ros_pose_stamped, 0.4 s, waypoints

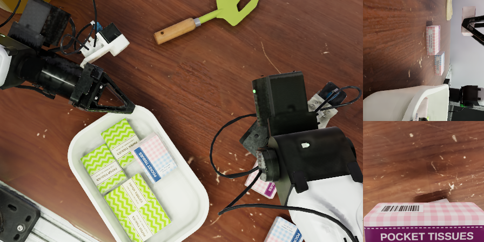R 320 -102 101, 26 -9 -96, -22 -98 4, 61. L 262 155 75, 12 -94 -32, -3 -33 94, 4. Camera 157 -6 760, 18 10 -98, 49 -87 0
right_pose: {position: {x: 0.3202, y: -0.1020, z: 0.1014}, orientation: {x: 0.985, y: -0.105, z: 0.135, w: 0.033}}
right_gripper: {position: 0.0609}
left_pose: {position: {x: 0.2618, y: 0.1548, z: 0.0754}, orientation: {x: 0.813, y: 0.024, z: 0.059, w: 0.579}}
left_gripper: {position: 0.0038}

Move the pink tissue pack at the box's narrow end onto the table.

right_pose: {position: {x: 0.3708, y: -0.1311, z: 0.0614}, orientation: {x: 0.992, y: -0.018, z: 0.127, w: 0.011}}
right_gripper: {position: 0.0488}
left_pose: {position: {x: 0.2615, y: 0.1593, z: 0.0654}, orientation: {x: 0.831, y: 0.032, z: 0.054, w: 0.553}}
left_gripper: {position: 0.0040}
